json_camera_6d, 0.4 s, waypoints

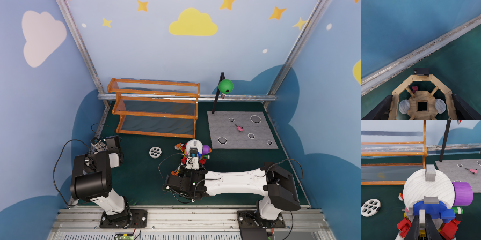R 53 172 765, 8 -51 85, 100 8 -4, 6. L -424 186 917, -71 7 71, 52 -63 58, 78. Camera 882, 2 -64 -77
{"right": {"position": [0.053, 0.172, 0.765], "rotation": [0.047, -0.855, -0.517, 0.996, 0.081, -0.044], "gripper": 0.006}, "left": {"position": [-0.424, 0.186, 0.917], "rotation": [-0.484, -0.774, -0.408, 0.518, -0.629, 0.579], "gripper": 0.078}}

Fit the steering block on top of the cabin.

{"right": {"position": [0.054, 0.168, 0.765], "rotation": [0.067, -0.850, -0.523, 0.993, 0.106, -0.045], "gripper": 0.000}, "left": {"position": [-0.424, 0.186, 0.917], "rotation": [-0.485, -0.773, -0.410, 0.518, -0.631, 0.578], "gripper": 0.062}}
